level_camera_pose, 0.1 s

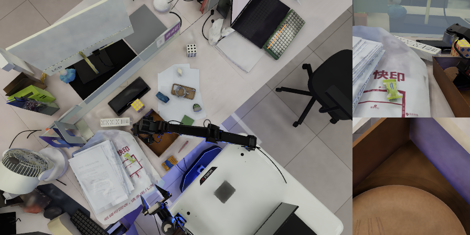R -180 1251 84, -46 89 -3, -6 0 100, 80. L -134 1108 -237, -59 5 81, 80 -6 59, 88. Camera 1279, 0 99 13, 100 0 0
R455813271454589497494500600080 L467777191441505581580494559088

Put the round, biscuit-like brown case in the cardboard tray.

R455813271454589497494500600071
